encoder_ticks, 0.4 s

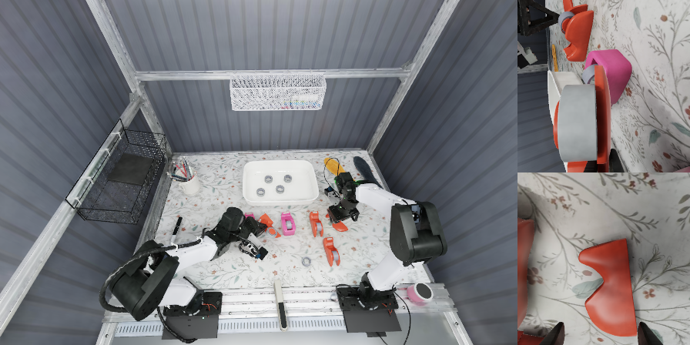R joints 6 97 60 -50 1 -13, 295 -271 48, 5 1 -100, 33 -94 1, 54. L joints -36 77 25 18 23 104, 243 49 93, 37 -76 -53, -26 46 -85, 9. Camera -121 66 886, 63 0 -77, -2 -100 -1
2121,3151,2731,1481,2056,1896,54,1643,2921,2334,2257,2312,3230,9

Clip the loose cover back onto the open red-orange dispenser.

2118,3171,2727,1471,2058,1895,54,1643,2921,2334,2257,2312,3230,0
